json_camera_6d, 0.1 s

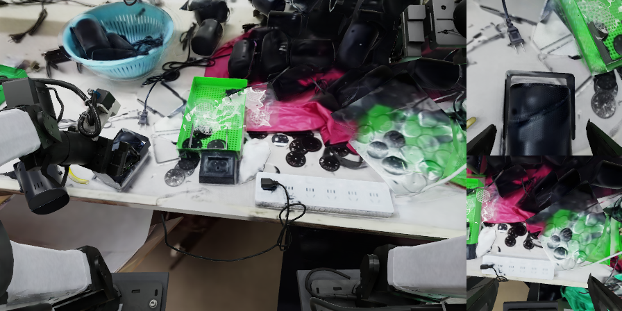R 285 -144 431, 1 15 99, 100 0 -1, 92. L -246 -7 624, 33 4 94, 91 26 -33, 91. Camera 565, 0 -59 -81
{"right": {"position": [0.285, -0.144, 0.431], "rotation": [0.006, -0.989, 0.147, 1.000, 0.004, -0.010], "gripper": 0.092}, "left": {"position": [-0.246, -0.007, 0.624], "rotation": [0.261, -0.964, -0.047, 0.907, 0.262, -0.329], "gripper": 0.091}}

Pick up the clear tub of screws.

{"right": {"position": [0.284, -0.144, 0.431], "rotation": [0.005, -0.989, 0.146, 1.000, 0.003, -0.010], "gripper": 0.092}, "left": {"position": [-0.247, -0.024, 0.604], "rotation": [0.287, -0.951, -0.111, 0.911, 0.307, -0.276], "gripper": 0.092}}
